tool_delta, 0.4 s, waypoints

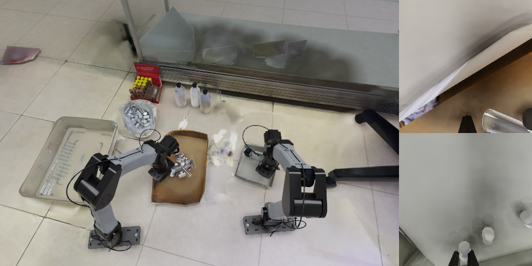R 266 954 375, 0 100 1, 64 -1 76, 9. L -182 969 371, -1 100 -1, 65 1 76, 0. Camera 989, -2 85 52, 100 2 0

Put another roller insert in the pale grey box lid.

R498498502501500501518 L501507502499500499500
